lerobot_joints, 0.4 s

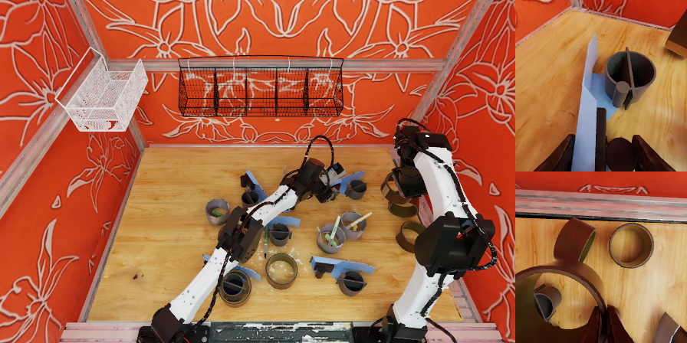R joints -6 109 111 -88 20 80, 360 -397 196, 4 -35 -94, -100 -7 -2, 7. L joints -43 162 145 -18 19 13, 493 -217 52, 36 -76 -53, -90 -43 -1, 53. Camera -126 68 894, 64 0 -77, 0 -100 0
{"right_j1.pos": -5.7, "right_j2.pos": 108.9, "right_j3.pos": 111.3, "right_j4.pos": -87.5, "right_j5.pos": 20.2, "right_j6.pos": 80.1, "right_grip.pos": 8, "left_j1.pos": -42.9, "left_j2.pos": 162.0, "left_j3.pos": 145.3, "left_j4.pos": -17.8, "left_j5.pos": 18.6, "left_j6.pos": 12.7, "left_grip.pos": 57}

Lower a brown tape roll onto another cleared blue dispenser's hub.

{"right_j1.pos": -1.9, "right_j2.pos": 117.2, "right_j3.pos": 118.4, "right_j4.pos": -80.1, "right_j5.pos": 18.0, "right_j6.pos": 61.4, "right_grip.pos": 0, "left_j1.pos": -42.9, "left_j2.pos": 162.0, "left_j3.pos": 145.3, "left_j4.pos": -17.8, "left_j5.pos": 18.6, "left_j6.pos": 12.7, "left_grip.pos": 13}
